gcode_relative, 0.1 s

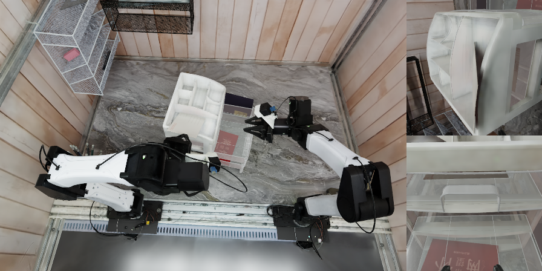R 279 -97 174, 18 93 -33, 98 -19 -1, 31. L 138 112 309, 82 -16 -56, -55 11 -83, 32. Camera -166 42 934, 47 2 -88, 4 -100 0

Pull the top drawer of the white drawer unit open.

T1 G91 G1 X0.0 Y0.0 Z0.0 A0.0 B0.0 C0.0 S30.8
T2 G91 G1 X0.0 Y0.0 Z0.4 A0.0 B-0.2 C0.1 S33.1
